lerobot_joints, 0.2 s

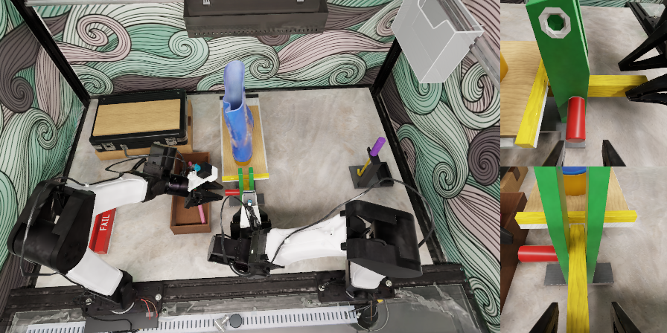R joints 79 96 46 -23 59 68, 198 -35 92, 88 -1 -48, -1 -100 1, 43. L joints -22 94 42 -4 57 49, 257 51 100, -1 -90 -44, -100 -1 2, 31. Camera -124 -23 853, 52 -2 -85, -5 -100 -1
{"right_j1.pos": 78.6, "right_j2.pos": 95.7, "right_j3.pos": 46.4, "right_j4.pos": -22.9, "right_j5.pos": 58.9, "right_j6.pos": 68.4, "right_grip.pos": 46, "left_j1.pos": -22.2, "left_j2.pos": 93.7, "left_j3.pos": 41.7, "left_j4.pos": -3.6, "left_j5.pos": 56.5, "left_j6.pos": 49.0, "left_grip.pos": 33}

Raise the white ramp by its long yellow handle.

{"right_j1.pos": 77.2, "right_j2.pos": 96.6, "right_j3.pos": 44.6, "right_j4.pos": -15.6, "right_j5.pos": 58.2, "right_j6.pos": 62.8, "right_grip.pos": 46, "left_j1.pos": -23.6, "left_j2.pos": 94.7, "left_j3.pos": 41.2, "left_j4.pos": 0.7, "left_j5.pos": 54.3, "left_j6.pos": 46.2, "left_grip.pos": 32}
